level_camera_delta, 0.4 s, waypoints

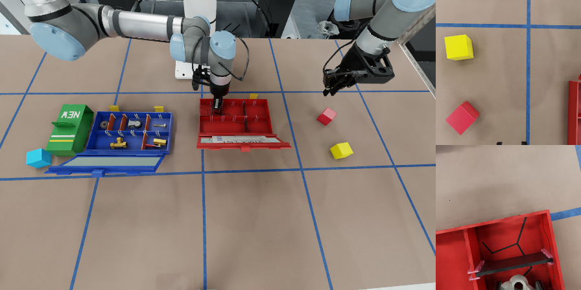R 31 664 487, 0 100 0, 15 0 99, 40. L 418 486 439, 0 100 0, -100 0 -4, 24. Camera 704, 4 91 42, 100 -5 0

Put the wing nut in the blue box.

R500429499500500500460 L500500500500500500501
